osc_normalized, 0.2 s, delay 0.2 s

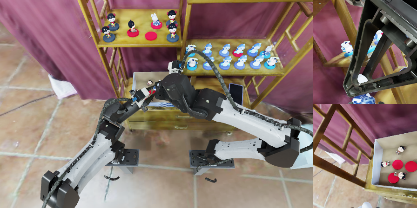R 213 25 321, 76 47 -45, 21 -83 -52, 20. L 204 45 299, 60 -78 17, -69 -61 -38, 23. Camera -196 17 839, 52 3 -85, 2 -100 -2

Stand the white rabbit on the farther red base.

[-0.001, -0.002, 0.004, 0.000, 0.000, 0.000, 0.64, 0.000, 0.000, -0.007, 0.000, 0.000, 0.000, 0.09]
